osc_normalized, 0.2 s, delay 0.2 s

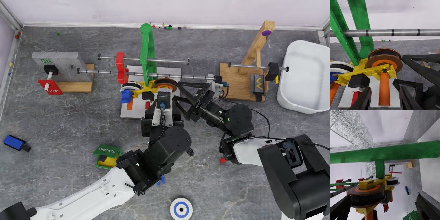R 437 -29 134, 53 85 5, -7 10 -99, 85. L 386 12 169, 93 -4 -36, -4 -100 0, 42. Camera 142 2 817, 33 1 -94, 3 -100 0

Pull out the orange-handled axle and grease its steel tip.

[0.002, 0.000, 0.000, -0.002, 0.003, 0.000, -0.85, 0.000, 0.000, 0.000, -0.001, 0.001, 0.004, 0.08]
